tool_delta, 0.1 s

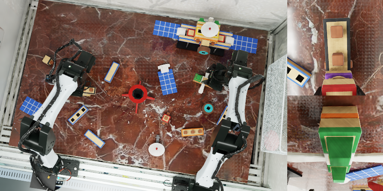R 268 1287 307, -46 87 20, -39 1 -92, 47. L -287 1247 256, -27 96 2, 12 1 99, 31. Camera 1361, 0 98 17, 100 0 0

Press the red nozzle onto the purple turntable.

R500500500500500500501 L494497512501498500469
